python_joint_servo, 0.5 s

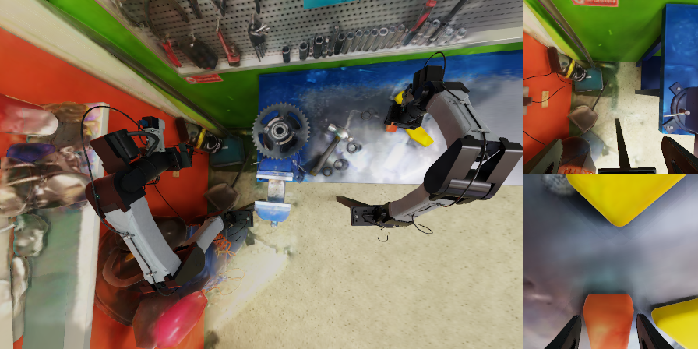R joints -12 115 79 -55 0 8, 354 -383 17, -2 1 -100, -33 -94 0, 51. L joints 12 76 98 -84 5 12, 271 355 304, 47 0 -88, -2 -100 -1, 92. Camera 150 -11 826, 5 19 -98, -6 -98 -20
right.servo_j([-0.201, 2.008, 1.383, -0.962, -0.005, 0.135])
right.gripper.move(0.051)
left.servo_j([0.218, 1.328, 1.702, -1.464, 0.096, 0.216])
left.gripper.move(0.092)

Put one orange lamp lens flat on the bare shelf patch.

right.servo_j([-0.202, 2.005, 1.375, -0.961, -0.005, 0.134])
right.gripper.move(0.022)
